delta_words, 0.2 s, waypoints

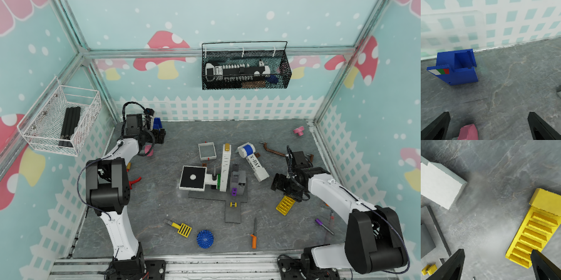R 299 821 401, -10 96 27, 90 20 -38, 77. L -260 757 672, 17 62 77, 98 -1 -21, 94. Camera 892, 0 77 63, 100 0 0

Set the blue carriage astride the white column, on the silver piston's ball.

R right 15 near 1 tipnear 7 cw 2 tipleft 2 close 1 L left 29 down 13 away 18 tipnear 5 ccw 5 tipleft 1 open 1
